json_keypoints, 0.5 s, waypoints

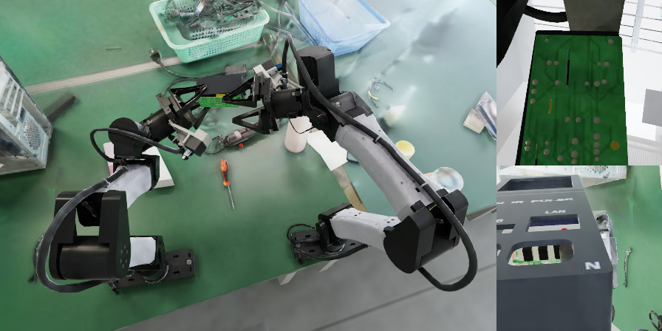R 230 -10 329, 22 94 -27, -2 -28 -96, 71. L 280 46 325, 36 -90 25, 4 -25 -97, 41. Camera -197 41 865, 47 -10 -88, -16 -99 2
{"right": {"points": [203.6, -121.9, 361.7, 230.5, 3.1, 372.5, 229.0, -22.2, 285.0]}, "left": {"points": [236.9, 153.6, 295.2, 281.0, 38.0, 295.7, 278.8, 53.2, 354.3]}}

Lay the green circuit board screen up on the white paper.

{"right": {"points": [206.3, -123.3, 369.5, 230.2, 1.2, 380.0, 233.0, -21.1, 298.6]}, "left": {"points": [236.8, 153.7, 295.5, 280.4, 39.6, 301.7, 279.0, 51.6, 348.0]}}
